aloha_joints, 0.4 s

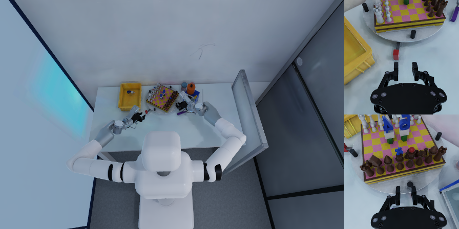R joints 67 42 -86 -77 67 20 11, 590 -94 86, 53 59 -61, 74 -67 0, 22. L joints -33 65 56 -104 -60 17 -4, 495 187 86, 67 -52 -53, -61 -79 0, 27. Camera -175 -29 1339, 47 -1 -88, 0 -100 1
[-0.574, 1.128, 0.984, -1.814, -1.047, 0.298, -0.063, 0.39, 1.162, 0.726, -1.496, -1.345, 1.169, 0.356, 0.199, 0.31]

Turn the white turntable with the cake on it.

[-0.574, 1.128, 0.984, -1.814, -1.047, 0.298, -0.063, 0.40, 1.180, 0.685, -1.515, -1.236, 1.135, 0.316, 0.309, 0.31]
